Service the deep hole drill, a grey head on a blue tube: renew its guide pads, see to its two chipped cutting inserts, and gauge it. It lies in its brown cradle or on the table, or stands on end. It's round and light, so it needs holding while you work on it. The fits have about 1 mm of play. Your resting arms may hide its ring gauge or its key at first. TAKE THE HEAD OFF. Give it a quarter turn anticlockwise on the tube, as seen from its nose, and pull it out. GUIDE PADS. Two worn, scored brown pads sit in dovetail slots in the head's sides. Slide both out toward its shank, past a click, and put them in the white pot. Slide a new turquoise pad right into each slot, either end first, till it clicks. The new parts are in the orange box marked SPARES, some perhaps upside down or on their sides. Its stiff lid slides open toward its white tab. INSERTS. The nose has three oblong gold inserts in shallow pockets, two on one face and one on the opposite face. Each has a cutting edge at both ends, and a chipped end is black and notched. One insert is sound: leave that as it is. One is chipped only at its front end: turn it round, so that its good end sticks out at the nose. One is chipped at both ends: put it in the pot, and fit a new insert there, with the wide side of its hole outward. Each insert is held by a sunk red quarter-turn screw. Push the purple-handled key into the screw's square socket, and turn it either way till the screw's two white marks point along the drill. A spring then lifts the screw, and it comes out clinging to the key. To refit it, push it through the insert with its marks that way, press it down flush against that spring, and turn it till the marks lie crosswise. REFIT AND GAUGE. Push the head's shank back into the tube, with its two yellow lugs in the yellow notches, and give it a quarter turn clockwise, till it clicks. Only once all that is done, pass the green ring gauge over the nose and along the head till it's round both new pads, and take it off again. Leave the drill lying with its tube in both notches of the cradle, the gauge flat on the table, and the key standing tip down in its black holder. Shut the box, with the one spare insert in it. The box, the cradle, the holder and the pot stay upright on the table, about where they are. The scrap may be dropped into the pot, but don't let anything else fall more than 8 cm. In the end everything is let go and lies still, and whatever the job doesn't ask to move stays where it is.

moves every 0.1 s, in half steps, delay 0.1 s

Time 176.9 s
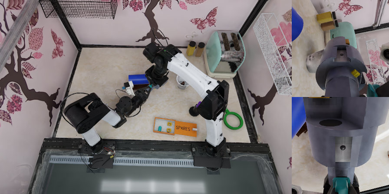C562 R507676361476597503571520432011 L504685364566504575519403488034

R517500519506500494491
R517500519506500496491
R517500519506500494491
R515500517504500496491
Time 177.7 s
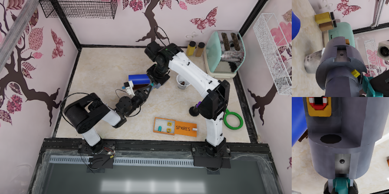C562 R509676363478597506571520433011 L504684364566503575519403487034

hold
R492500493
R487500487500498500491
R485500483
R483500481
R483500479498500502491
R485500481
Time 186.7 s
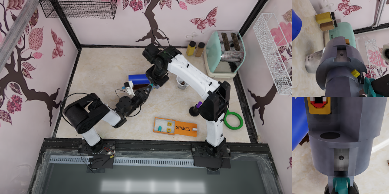C562 R509676363481598511570521432011 L504684364566504575519403488034

R500504500
R500504498
R500504498
R500504498
R500504500
R500504500
R500504500
R500504500
R500504498
R500504500
R500504500
R500504498
R500504500
R500504500
R502504502
R504506504
R506506506
R506506506
R506506506
R506508506
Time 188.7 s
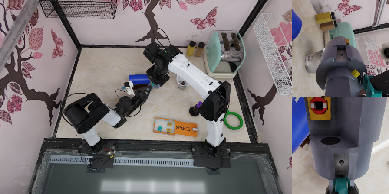C562 R510676364481598511570521431011 L504684364566504575519403488034

R507506509
R507506511
R509506511
R509504513
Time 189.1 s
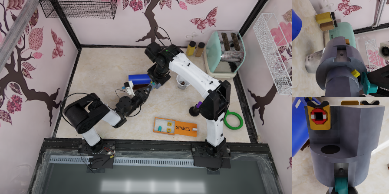C562 R511677366482598511569521431011 L504685364566504575519403488034

R511504513
R511502515500500500491
R513502517
R517502521502502496491
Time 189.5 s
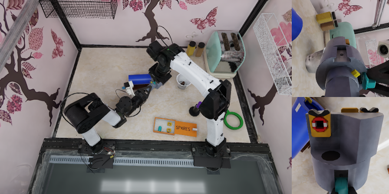C562 R512677367481598510570521431011 L504685364566504575519403488034

R520502525504502496491
R522502528506502494491
R521502523506502494491
R522502526506504494491
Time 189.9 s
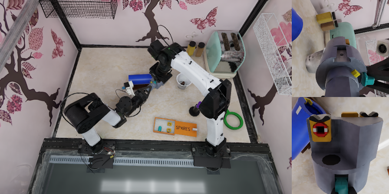C562 R513677368480597510570521431011 L504685364566504575519403488034

R526502530507504492491
R528502532507506492491
R528502532509506493491
R528500532509506493491
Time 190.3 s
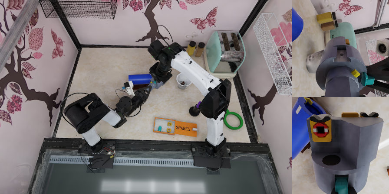C562 R513677368480597509570521432011 L504685364566504575519403489034

R528500532509506493491
R528500532509506493491
R528500532509506493491
R528500532509506493491
R528500530509506493491
R528500530509506493491 L500496500
R528500530509506493491
R528500530509506493491 L500496500
R528500530509506491491 L500496500
R528500532511506491491
R530500532511506491491 L500496500
R534500536511508491491 L500496500
R536500538513508489491 L500496500
R539500543513510489491 L500496498
R541500545515510487491 L500496498
R545500549515512487491 L500496498
R547500551517512485491 L500496498
R549498551517512485491 L498496498
R549498553517512485491 L498496498
R549500553517512485491 L498496498
R549498551517512485491 L498496498
R549498551517512485491 L498496498
R549500551517514485491 L498496498
R549500551517514485491 L498496498
R549500551517514485491 L498496498
R547498551517512485491 L498496498
R549498551517512485491 L498496498
R549498551517514485491 L498496498
R549500551517514485491 L498496498
R541504543515510485491 L498496498
R536510534513508483491 L498496498
R534510530513508483491 L498496498
R530510528513508485491 L498496498
R526510524511508485491 L498496496
R523510520511508485491 L498496496
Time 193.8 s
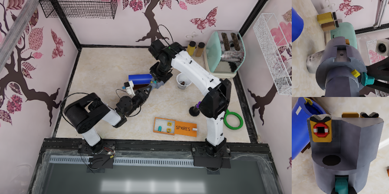C562 R513677368480597509570521432011 L505685364566505575520403489034

R519508513509506487491 L498494498
R504508498505504492491 L498496498
R500506494503502492491 L498496498
R497506492502502494491 L500496496
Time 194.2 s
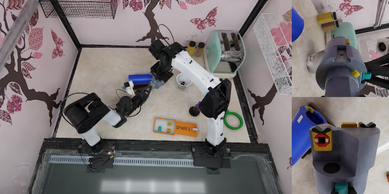C562 R515678370483598512570521432011 L504685364566505575520403489034

R495504488 L500494498
R493504486 L502494500
R489504481500502496491 L500494500
R489504479498500498491 L502492500
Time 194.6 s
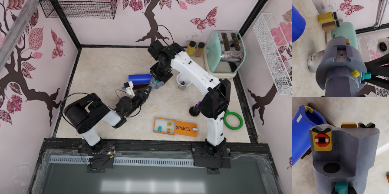C562 R514678370484598513570520432011 L504686364566505575520403489034

R486502475 L502492500
R482502471 L502492500
R478502466 L502492500
R474502464494496504491 L502492500
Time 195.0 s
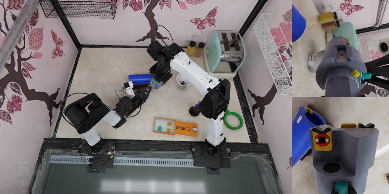C562 R514678369485598514570520431011 L504686363566505575520403489034

R473502460492496503491 L502492500
R469502456492496505491 L504492500
R465502452490494505491 L504492500
R461502447489494507491 L502492502
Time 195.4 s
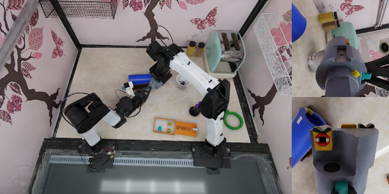C562 R514678369486598515570520431011 L504686363566505575520403490034

R460502445489494507491 L502492502
R458502441488494507491 L502492502
R456502441488492507491 L502494502
R454504441487492509491 L502494502
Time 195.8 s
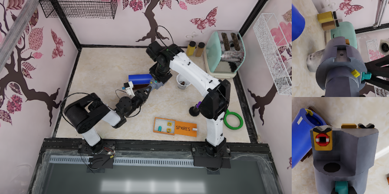C562 R514678369487598516570520431011 L504685363566505575519402489034

R448498440487490509491 L504494502
R444494440489490511491 L504494502
R444494440489490511491 L502494502
R444496440487490511491 L502496502
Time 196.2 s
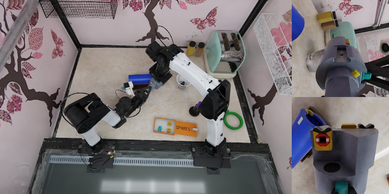C562 R514678369488598516570520431011 L504685363566504575519402489034

R450496445487490513491 L502496504
R453496449487492513491 L504496504
R457498453487494513491 L504498504
R461498457487494513491 L504498502
R461498457487494513491 L504498504
R461498455487494513491 L504498504
R461498455487494513491 L502498504
R461498457487494513491 L502498504
R461498457487494513491 L504498504
R461498455487494513491 L504498504
R461498455487494513491 L504498504
R461498457487494513491 L502498504
R459498455487494513491 L504498504
R459498455487494513491 L504498504
R457496453485494515491 L504498504
R455496451485492515491 L502498504
R453496449485492515491 L502496504
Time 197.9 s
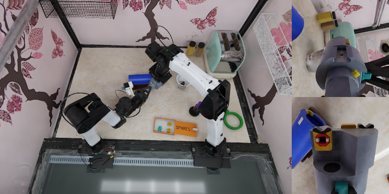C562 R514677369488598517569521431011 L504685363566504575519402489034

R451496447483492515491 L502498504
R450496445483490517491 L504498502
R448496442483490517491 L504498502
R446496438481490517491
R444496436481490517491 L502498504
R442496434479488519491 L502498504
R440496434479488519491
R438496432479486519491
R436496430479486519491
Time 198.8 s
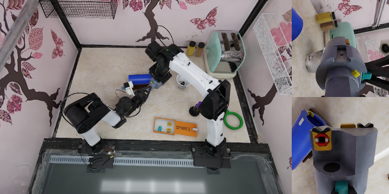C562 R514677369488598517568521430011 L504685363566504575519402488034

R429498423477484519491
R425498419477482519491
R423498417477480519491
R440502430481484515491 L500504498
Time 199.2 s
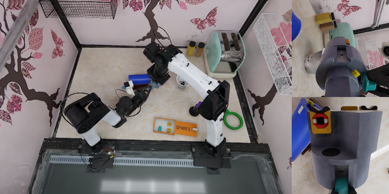C562 R509676365484598514570521432011 L505684364566503575518403487034

R465504454485492511491 L496512496
R474504462486496507491 L496512496
R480504469488496507491 L496512496
R484504473488498507491 L496512496
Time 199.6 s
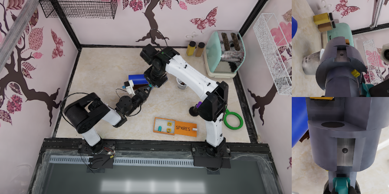C562 R507676362482598511572521434011 L505683364566502575518402487034

R487504477488500507491 L496512496
R491504481488502507491 L496512496
R491504481488500505491 L496512496
R489504479490500505491 L496512496
